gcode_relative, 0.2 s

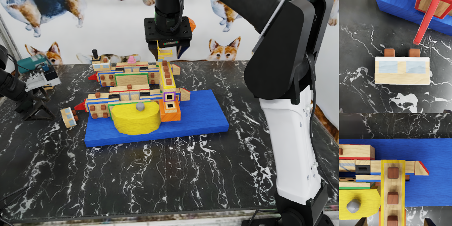R 357 -58 243, 35 3 -94, 9 -100 0, 51. L 370 308 71, 25 -44 -86, -89 -45 -3, 87. Camera -158 -35 505, 74 -4 -67, -6 -100 0

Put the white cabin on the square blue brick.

T1 G91 G1 X0.0 Y0.0 Z0.0 A0.0 B0.0 C0.0 S51.7
T2 G91 G1 X-0.7 Y-0.2 Z-0.3 A0.0 B0.0 C0.0 S87.8
